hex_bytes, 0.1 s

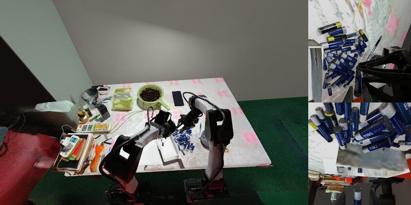R 141 791 448, -55 79 -28, 48 2 -88, 29. L 108 769 435, 60 73 34, 64 -69 34, 10. Camera 904, -2 76 65, 100 3 0

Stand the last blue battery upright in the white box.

84F7EF7747DE87E7E0ADA7FF8097CD8927DB824F77
